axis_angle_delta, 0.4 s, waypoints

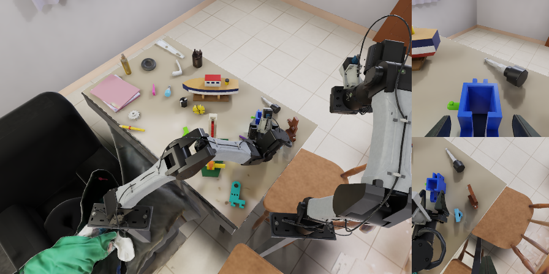R 276 -352 307, 46 0 -89, -1 -100 -1, 0. L 384 -191 66, 96 -7 -27, -7 -100 2, 59. Camera -189 0 857, 53 3 -85, 5 -100 -1

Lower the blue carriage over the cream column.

right position: 0.0 0.0 0.0
left position: 1.5 0.1 -0.5; rotation: 0.95 -0.20 -0.25 1.2; gripper: 6.0
